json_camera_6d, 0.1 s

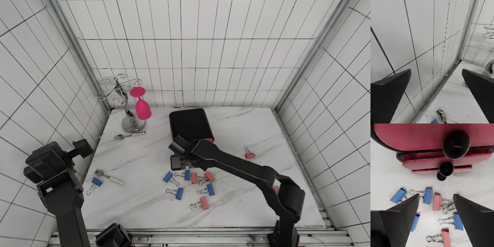R 32 174 729, -4 28 96, 100 -8 6, 56. L -454 97 596, -59 -37 72, 78 -48 40, 86. Camera 802, 0 -64 -77
{"right": {"position": [0.032, 0.174, 0.729], "rotation": [-0.093, -0.956, 0.279, 0.995, -0.078, 0.061], "gripper": 0.056}, "left": {"position": [-0.454, 0.097, 0.596], "rotation": [-0.193, -0.797, -0.572, 0.785, -0.476, 0.397], "gripper": 0.086}}

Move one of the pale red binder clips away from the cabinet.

{"right": {"position": [0.033, 0.231, 0.744], "rotation": [-0.041, -0.958, 0.284, 0.999, -0.034, 0.027], "gripper": 0.058}, "left": {"position": [-0.454, 0.097, 0.596], "rotation": [-0.193, -0.797, -0.573, 0.784, -0.476, 0.398], "gripper": 0.086}}
